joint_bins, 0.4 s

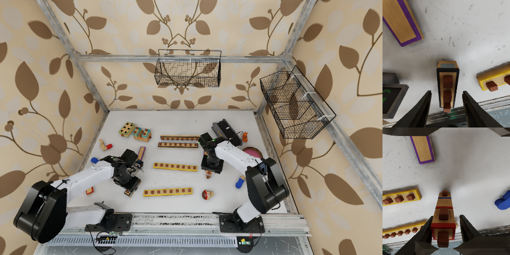R joints 29 91 60 -59 0 45, 234 -174 80, 1 1 -100, -27 -96 -1, 48. L joints -22 74 36 -52 0 4, 163 239 41, -1 0 -100, -43 -90 0, 59. Camera -112 -76 867, 63 1 -78, 1 -100 0

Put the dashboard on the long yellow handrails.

128 128 128 128 127 128 131 128 134 121 141 128 128 157
